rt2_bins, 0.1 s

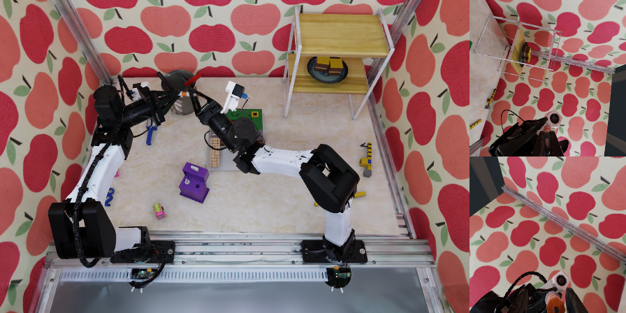R 366 117 352, 68 64 36, 53 -11 -84, 35. L 374 176 341, 58 -81 -6, 22 9 97, 5. Camera -177 -2 968, 48 1 -87, 0 -100 -1

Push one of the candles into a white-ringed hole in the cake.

0 128 128 128 128 128 128 157 128 128 128 128 128 128 255
